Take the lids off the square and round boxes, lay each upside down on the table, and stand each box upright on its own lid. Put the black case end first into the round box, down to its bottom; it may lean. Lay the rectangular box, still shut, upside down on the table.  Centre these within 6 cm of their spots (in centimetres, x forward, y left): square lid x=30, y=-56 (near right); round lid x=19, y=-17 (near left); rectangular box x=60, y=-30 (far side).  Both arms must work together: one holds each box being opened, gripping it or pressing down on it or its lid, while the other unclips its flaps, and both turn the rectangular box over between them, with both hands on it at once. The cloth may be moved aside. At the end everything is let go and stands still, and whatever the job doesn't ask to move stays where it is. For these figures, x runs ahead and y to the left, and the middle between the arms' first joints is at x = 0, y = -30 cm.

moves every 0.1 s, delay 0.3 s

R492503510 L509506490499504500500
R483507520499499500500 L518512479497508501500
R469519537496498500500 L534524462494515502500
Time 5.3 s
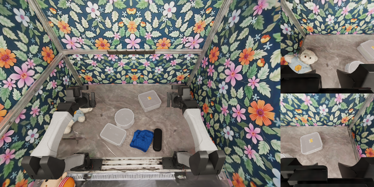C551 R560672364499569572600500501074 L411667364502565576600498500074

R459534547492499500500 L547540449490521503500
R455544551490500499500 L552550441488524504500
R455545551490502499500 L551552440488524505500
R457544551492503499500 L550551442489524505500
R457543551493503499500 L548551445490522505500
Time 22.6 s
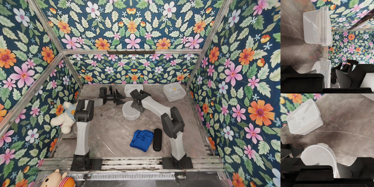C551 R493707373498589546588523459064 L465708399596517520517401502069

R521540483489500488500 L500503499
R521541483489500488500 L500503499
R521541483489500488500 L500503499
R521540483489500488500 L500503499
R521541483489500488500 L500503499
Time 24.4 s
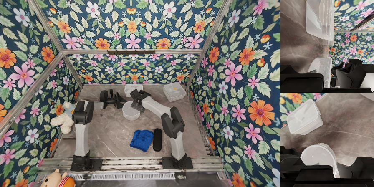C551 R493706373499589546588523459063 L468706392595520525519402507070

R521541483489499488500 L486471516508503497500
R521541483489499488500 L481470520509502497500
R521541483489499488500 L477470523510502497500
R521541483489499488500 L475472525510502497500
R521541483489499488500 L474478526510502497500
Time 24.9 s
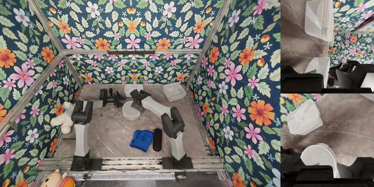C551 R493706373499589546588523458063 L467705394594523524520403512070

R521541483489499488500 L478460505511498498500
R521541483489499488500 L482441484511494499500
R521541483489499488500 L489439465508491500500
R521541483489499488500 L495438462509488500500
R520541483489499488500 L497455460507485500500
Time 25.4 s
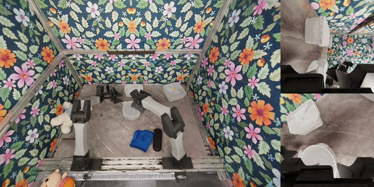C551 R493706373499589546588523458063 L459700397594520526518402509070

R521541483489499488500 L498476458501483500500
R521541483489499488500 L499491456498481500500
R521541483489499488500 L502496456498481500500
R520541483489499488500 L503503458500480500500
R520541483489499488500 L504512461501478500500
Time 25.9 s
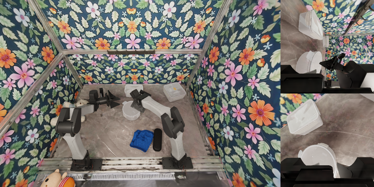C551 R493706373499589546588523458063 L458689378588519543519402506070

R521541483489499488500 L506533473498480500500
R521541483489499488500 L507550486495483500500
R520541483489499488500 L503542502495487500500
R521541483489499488500 L500532507494490501500
R521541483489499488500 L505506518500494500500
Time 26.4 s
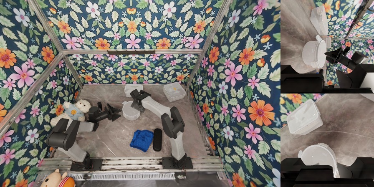C551 R493706373499589546588523458063 L463699359579519559518402507070

R521541483489499488500 L512493524503496499500
R520541483489499488500 L517489528504498498500
R521541483489499488500 L518486530505498498500
R521541483489499488500 L511479522506498498500
R521541483489499488500 L506470516507498497500
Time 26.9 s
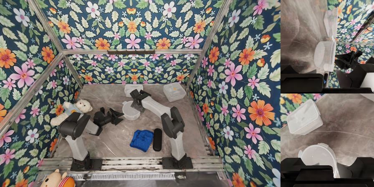C551 R493706373499589546588523458063 L466710363574525563519403516070

R521541483489499488500 L501463511507498497500
R521541483489499488500 L501454510508499497500
R521541483489499488500 L501446510510499497500
R521541483489499488500 L501445510510499497500
R521541483489499488500 L495459505508499497500
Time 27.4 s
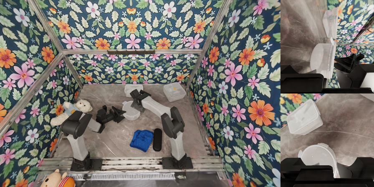C551 R493706373499589546588523458063 L469708365573527563519404519070

R521541483489499488500 L490465500508499497500
R521541483489499488500 L488465497510500497500
R521541483489499488500 L488464495510500496500
R512505501499497496500 L486466493510501496500
R504468518509495504500 L484468490510501497500
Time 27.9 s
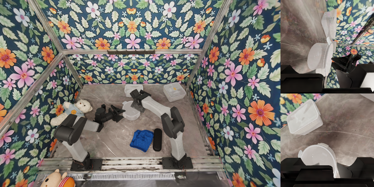C551 R493706373499589546588523458063 L467705364571530564520405522070

R505460513507495503505 L480472487510501497500
R508453509505497503505 L478478484509501498500
R505441508505499504506 L484468489510504504500
R500433509507499506500 L491453496512507510500
R500443503510499515500 L504445507520512519494
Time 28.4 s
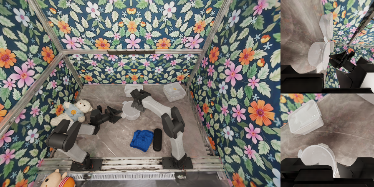C551 R496705373500589545590519461068 L460700359571525566517403519070

R504458496511498522500 L513441519528516526494
R509472486509498526500 L518459525529519534500
R510484480506497526500 L521475528529520539500
R507490478505496527500 L520484536530520542491
R505491477505495529500 L519492540529520544491
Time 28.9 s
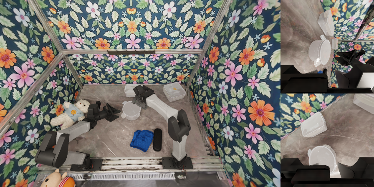C551 R497692373487583554586537464070 L462692358572544554544411514063

R504490477506496531500 L519496542530520546494
R503491476506496533500 L519496545530520547500
R502494475505495534500 L518501546529520547493
R502497474504494534500 L516506548528520546500
R501506475502494532500 L509507541524515535500
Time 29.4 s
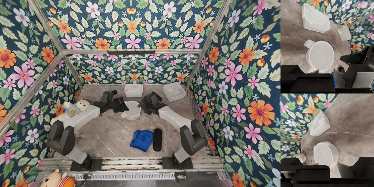C551 R501695367458566562569568474070 L475693367556570545583449477048

R499512477499495529500 L503505534520510525500
R497515481497495526500 L494507522513505515500
R497521484496495523500 L493510515509502508500
R494522488495496519500 L491519503502501506500
R492521492494496515500 L487533489494501508500
